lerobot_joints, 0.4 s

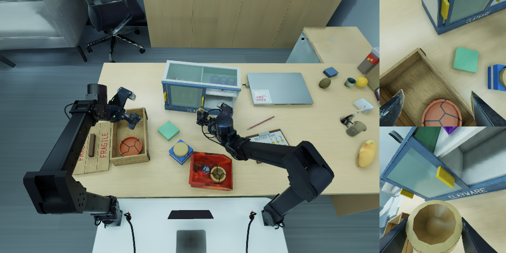R joints 36 93 43 31 11 51, 393 -50 132, 85 40 -35, 6 -72 -69, 66. L joints 2 81 70 -47 23 26, 358 250 176, 47 -40 -79, -53 -84 10, 83. Camera -113 30 866, 52 -2 -85, 0 -100 2
{"right_j1.pos": 36.2, "right_j2.pos": 93.1, "right_j3.pos": 43.3, "right_j4.pos": 30.8, "right_j5.pos": 10.9, "right_j6.pos": 50.9, "right_grip.pos": 75, "left_j1.pos": 1.8, "left_j2.pos": 80.5, "left_j3.pos": 69.8, "left_j4.pos": -46.6, "left_j5.pos": 23.3, "left_j6.pos": 26.0, "left_grip.pos": 94}

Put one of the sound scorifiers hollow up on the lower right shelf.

{"right_j1.pos": 35.0, "right_j2.pos": 102.5, "right_j3.pos": 42.8, "right_j4.pos": 39.2, "right_j5.pos": 35.6, "right_j6.pos": 18.4, "right_grip.pos": 60, "left_j1.pos": 3.8, "left_j2.pos": 98.2, "left_j3.pos": 94.3, "left_j4.pos": -74.8, "left_j5.pos": 3.0, "left_j6.pos": 23.9, "left_grip.pos": 96}
